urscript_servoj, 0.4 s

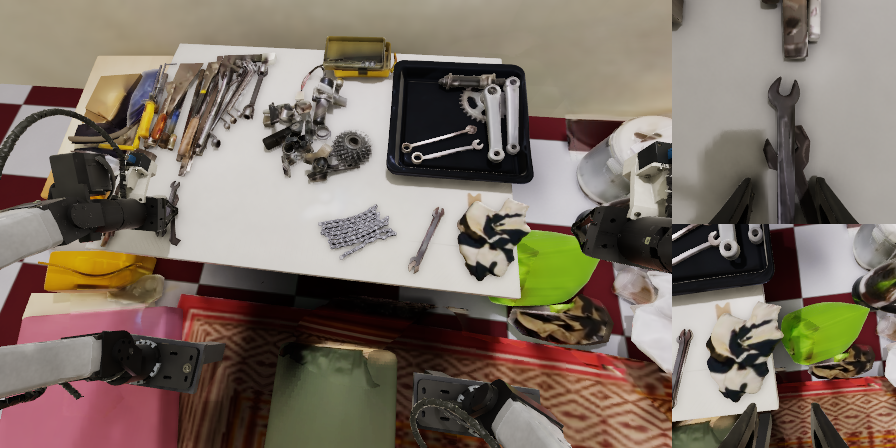R joints -27 75 64 -56 -8 -18, 277 -412 172, 42 -5 -91, -12 -99 -1, 38. L joints 14 86 35 -15 6 12, 298 356 14, 42 0 -91, 1 -100 1, 45. Camera 102 -84 618, 32 9 -94, 12 -99 -6
servoj([-0.4691, 1.3022, 1.1151, -0.9727, -0.1476, -0.3167]) # right
rq_move(151) # right
servoj([0.2429, 1.5015, 0.6135, -0.2579, 0.1033, 0.2099]) # left
rq_move(132) # left

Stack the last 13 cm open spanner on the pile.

servoj([-0.4691, 1.3022, 1.1193, -0.9727, -0.1476, -0.3168]) # right
rq_move(148) # right
rq_move(143) # left
